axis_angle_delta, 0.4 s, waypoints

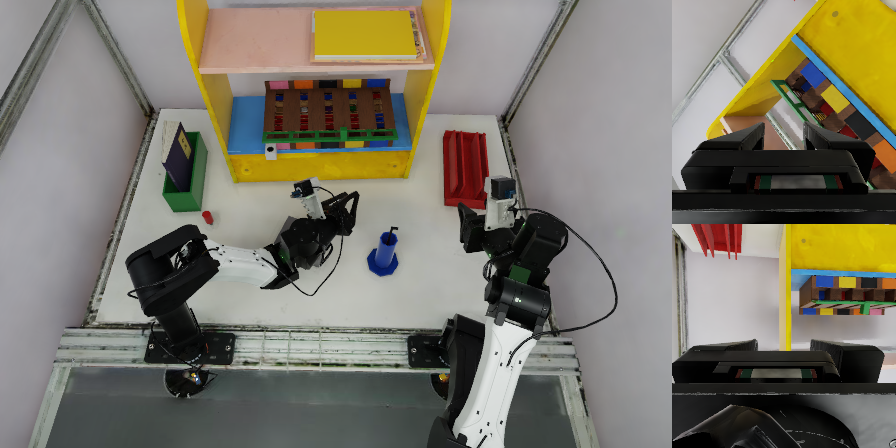R 216 -300 310, 93 17 -33, -17 98 0, 50. L 300 -58 207, 84 -54 0, 40 61 -69, 36. Camera -198 -24 969, 49 -1 -87, 1 -100 1

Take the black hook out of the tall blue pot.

right position: 0.0 0.0 0.0; rotation: -0.27 -0.95 0.18 0.1; gripper: 5.0
left position: -4.8 -1.8 -0.9; rotation: 0.58 -0.48 -0.66 31.7; gripper: 3.6
